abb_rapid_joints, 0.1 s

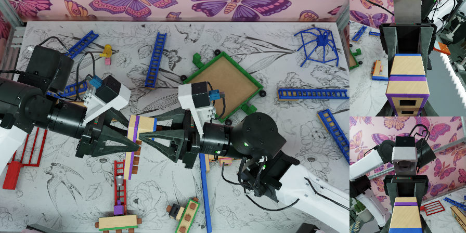R joints 47 73 46 38 -37 28, 198 52 362, 10 98 15, 93 -4 -37, 31. L joints -18 79 84 -79 67 50, 189 79 337, -18 -91 -38, -93 3 37, 31. Camera 3 2 866, 40 0 -92, 0 -100 0
T_ROB_R: MoveAbsJ [46.5,73.5,45.6,38.4,-37.1,28.1], vmax, fine, tool0;
T_ROB_R: g_MoveTo 30.8;
T_ROB_L: MoveAbsJ [-17.6,79.0,83.8,-79.4,67.0,50.2], vmax, fine, tool0;
T_ROB_L: g_MoveTo 30.8;

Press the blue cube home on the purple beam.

T_ROB_R: MoveAbsJ [44.9,71.7,44.6,37.6,-37.4,28.2], vmax, fine, tool0;
T_ROB_R: g_MoveTo 0.0;
T_ROB_L: MoveAbsJ [-15.1,78.7,85.0,-82.8,65.3,51.7], vmax, fine, tool0;
T_ROB_L: g_MoveTo 0.0;
